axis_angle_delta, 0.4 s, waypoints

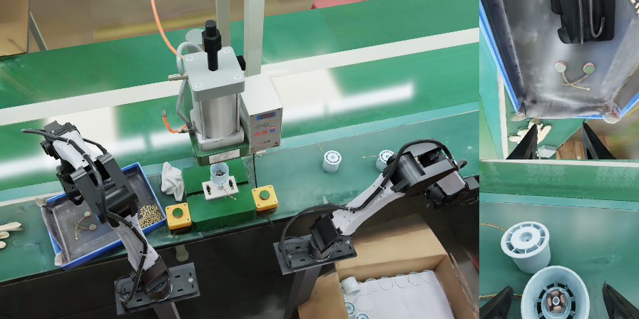R 181 -596 35, 90 7 -43, 8 -100 1, 89. L 291 413 122, -8 23 -97, -95 -31 1, 42. Camera -453 118 1215, 56 -14 -82, -25 -97 0

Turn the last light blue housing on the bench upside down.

right position: 0.0 0.1 -0.7; rotation: 0.97 -0.22 -0.07 1.3; gripper: 9.0
left position: 0.1 0.1 0.0; rotation: -0.97 0.19 0.13 0.4; gripper: 4.2
